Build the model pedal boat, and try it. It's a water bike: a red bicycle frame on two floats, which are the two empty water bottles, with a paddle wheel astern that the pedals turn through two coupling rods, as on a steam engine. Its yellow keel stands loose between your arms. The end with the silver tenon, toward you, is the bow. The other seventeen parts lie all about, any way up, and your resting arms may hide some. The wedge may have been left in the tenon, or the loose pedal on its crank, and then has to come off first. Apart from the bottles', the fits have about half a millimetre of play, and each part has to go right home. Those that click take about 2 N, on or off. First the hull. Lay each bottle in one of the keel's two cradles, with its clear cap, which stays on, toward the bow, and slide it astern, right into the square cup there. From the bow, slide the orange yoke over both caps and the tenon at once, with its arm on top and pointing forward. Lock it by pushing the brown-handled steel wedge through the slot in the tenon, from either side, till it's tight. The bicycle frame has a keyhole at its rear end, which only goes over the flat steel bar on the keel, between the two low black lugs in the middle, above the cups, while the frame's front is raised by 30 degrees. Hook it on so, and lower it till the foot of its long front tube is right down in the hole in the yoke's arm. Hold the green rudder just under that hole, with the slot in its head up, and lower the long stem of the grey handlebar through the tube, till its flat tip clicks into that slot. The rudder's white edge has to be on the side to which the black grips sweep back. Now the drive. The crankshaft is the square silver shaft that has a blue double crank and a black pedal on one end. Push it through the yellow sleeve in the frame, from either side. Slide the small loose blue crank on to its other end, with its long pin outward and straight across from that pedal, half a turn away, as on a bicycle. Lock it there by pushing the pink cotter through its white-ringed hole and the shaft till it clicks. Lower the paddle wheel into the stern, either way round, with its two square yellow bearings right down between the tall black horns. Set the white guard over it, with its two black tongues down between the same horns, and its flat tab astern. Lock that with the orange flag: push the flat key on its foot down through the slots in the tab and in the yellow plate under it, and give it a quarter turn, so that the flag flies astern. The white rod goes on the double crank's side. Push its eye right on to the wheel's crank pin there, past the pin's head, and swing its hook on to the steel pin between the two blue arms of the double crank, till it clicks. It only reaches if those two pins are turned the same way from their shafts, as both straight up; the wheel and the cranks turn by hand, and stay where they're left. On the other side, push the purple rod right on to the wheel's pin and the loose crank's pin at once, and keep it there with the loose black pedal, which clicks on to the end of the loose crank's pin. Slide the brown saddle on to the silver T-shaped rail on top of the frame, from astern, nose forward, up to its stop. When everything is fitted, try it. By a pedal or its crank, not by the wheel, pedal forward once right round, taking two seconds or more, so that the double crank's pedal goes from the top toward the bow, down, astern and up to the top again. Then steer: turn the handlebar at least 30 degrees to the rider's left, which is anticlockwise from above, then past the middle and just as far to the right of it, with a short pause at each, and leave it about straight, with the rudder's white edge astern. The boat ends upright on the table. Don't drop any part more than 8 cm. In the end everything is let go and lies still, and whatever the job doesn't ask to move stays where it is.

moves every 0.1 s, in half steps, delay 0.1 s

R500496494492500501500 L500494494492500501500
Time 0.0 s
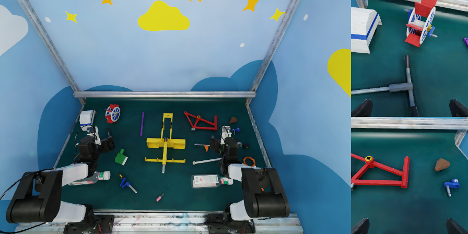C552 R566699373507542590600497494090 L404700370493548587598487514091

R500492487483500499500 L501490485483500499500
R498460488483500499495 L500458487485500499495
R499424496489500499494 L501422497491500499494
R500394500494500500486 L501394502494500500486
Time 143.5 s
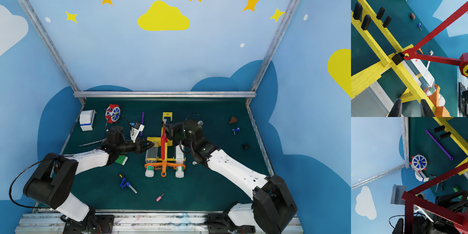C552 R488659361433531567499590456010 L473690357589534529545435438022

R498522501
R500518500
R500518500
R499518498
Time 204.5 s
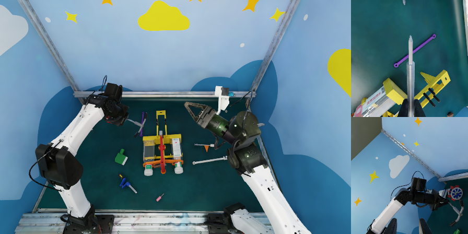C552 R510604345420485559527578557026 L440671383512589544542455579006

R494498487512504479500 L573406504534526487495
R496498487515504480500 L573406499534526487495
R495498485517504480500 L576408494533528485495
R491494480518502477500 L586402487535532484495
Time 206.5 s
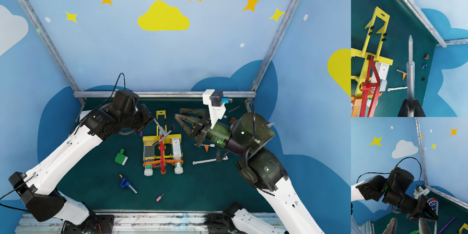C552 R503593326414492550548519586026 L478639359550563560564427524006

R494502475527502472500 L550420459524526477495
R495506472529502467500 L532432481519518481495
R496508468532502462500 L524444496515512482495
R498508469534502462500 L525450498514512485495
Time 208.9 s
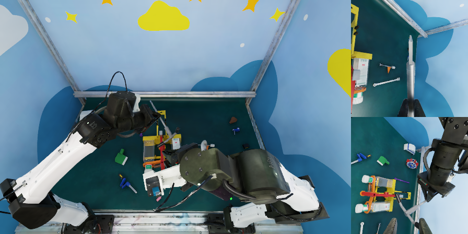C552 R493611303436553555485421559026 L485628353563551559558419508007

R474576544519498454500 L500506500
R477572545514498458500 L500506500
R483574552512498458500 L500506500
R487572551510500461500 L500506500
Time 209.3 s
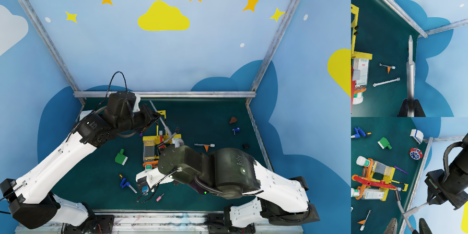C552 R490620310448560561466420550026 L485628353563551559558419508007

R486578547507500462500 L500506500
R488572540504498467500 L500506500
R492568540503500470500 L500504500
R493558532500500475500 L500504500
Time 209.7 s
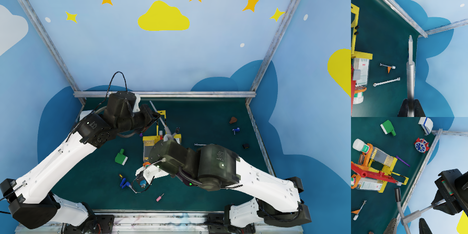C552 R489628317457564564455423546026 L485629353563551559558419508007

R495554525498500480500
R499552521496502482500
R503552522494504483500
R504548518495504485500
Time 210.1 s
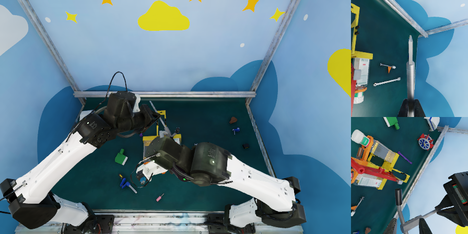C552 R488631321461565565450426544026 L485629353562551559558419508007

R504546518493504485500
R503550516493504485500
R504548518493504485500
R503550516493504484500
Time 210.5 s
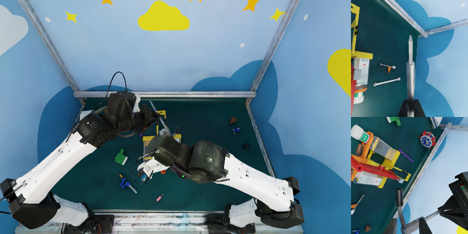C552 R489633323464566566449427545026 L485629353562551559558419508007

R501544510493502485500
R502540506494502487500
R501538504494502489500
R503536503494504489500
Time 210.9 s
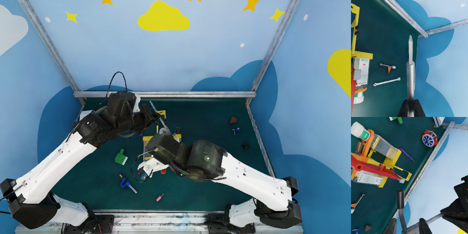C552 R489635325465566566448428545026 L485629353562551559558419508007

R503534503492504490500
R505534503492504490500
R505532503492504490500
R506526500495502491500
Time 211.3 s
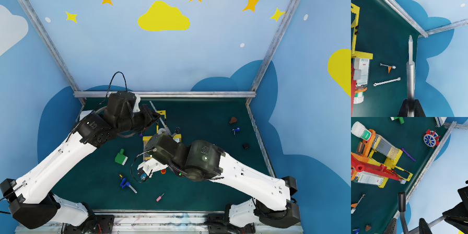C552 R488637325466568565446429546026 L485629353562551559558419508007

R506514498496502495500
R506506498
hold
hold
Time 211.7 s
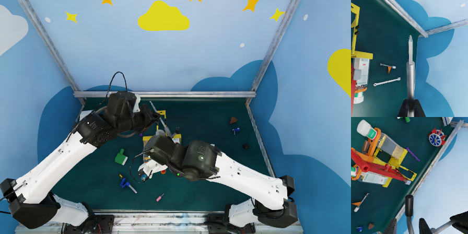C552 R489639325469570564445432548026 L485629353562551559558419508007

hold
hold
hold
R492502509501498504500
R485506520502496506500
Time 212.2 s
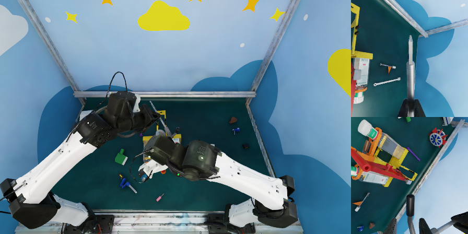C552 R489640325469570564445432548026 L485629353562551559558419508007

R482512523502496506500
R482510521504496505500
R482504514504494505500
R485502511504496505500
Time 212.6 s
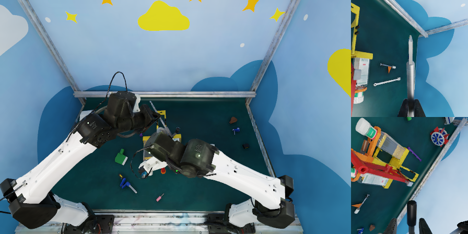C552 R489643328469571564445432549026 L485629353562551559558419508007

R485502511503496503500
R487504511
R487508513
R489512512
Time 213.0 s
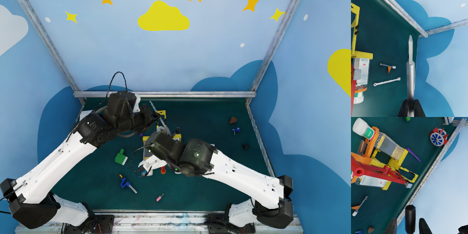C552 R488644330469570564446432549026 L485629353562551559558419508007

R489508510
R489500506
R489494504
R490494503
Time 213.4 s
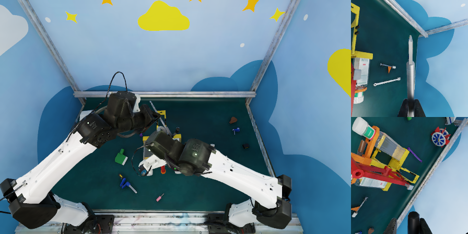C552 R488646331469571564445432549026 L485629353562551559558419508007

R492494502
R492496502
R494496502
R496498501
